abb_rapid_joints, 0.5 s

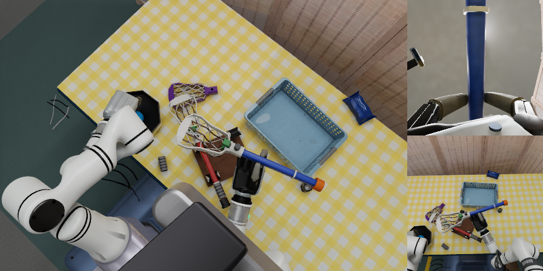R joints 67 -116 -9 -75 -53 102 -224, 404 -41 294, 24 6 97, 92 32 -24, 17, tips -10 79 127, -9 121 133, -15 89 80, -33 88 75, -52 93 72. L joints -79 -112 52 -121 -23 109 -27, 288 376 76, 8 -1 -100, 93 36 7, 63, tips -7 61 131, -6 143 139, 5 90 80, 22 91 75, 41 97 72. Camera 210 -18 1110, 17 16 -97, 67 -74 0
T_ROB_R: MoveAbsJ [66.8,-115.7,-9.1,-75.3,-52.6,101.9,-224.3], vmax, fine, tool0;
T_ROB_R: g_MoveTo 17.1;
T_ROB_R: Set_thumb [-10.1,79.4,126.9];
T_ROB_R: Set_index [-8.5,121.4,133.3];
T_ROB_R: Set_middle [-15.5,88.7,80.4];
T_ROB_R: Set_ring [-33.3,87.9,75.3];
T_ROB_R: Set_little [-52.4,93.3,72.2];
T_ROB_L: MoveAbsJ [-79.1,-111.6,51.9,-121.3,-23.1,109.1,-26.6], vmax, fine, tool0;
T_ROB_L: g_MoveTo 62.7;
T_ROB_L: Set_thumb [-7.0,60.8,130.6];
T_ROB_L: Set_index [-5.9,142.8,139.1];
T_ROB_L: Set_middle [4.6,90.3,80.0];
T_ROB_L: Set_ring [22.4,91.2,75.2];
T_ROB_L: Set_little [41.0,97.3,72.3];

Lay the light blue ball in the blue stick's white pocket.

T_ROB_R: MoveAbsJ [68.1,-117.7,-9.8,-70.5,-53.3,101.5,-225.3], vmax, fine, tool0;
T_ROB_R: g_MoveTo 0.0;
T_ROB_R: Set_thumb [-10.1,79.2,126.9];
T_ROB_R: Set_index [-8.5,121.3,133.3];
T_ROB_L: MoveAbsJ [-79.0,-111.5,51.9,-121.3,-23.1,109.2,-26.6], vmax, fine, tool0;
T_ROB_L: g_MoveTo 69.4;
T_ROB_L: Set_thumb [-6.9,61.2,130.6];
T_ROB_L: Set_index [-5.9,142.7,139.1];
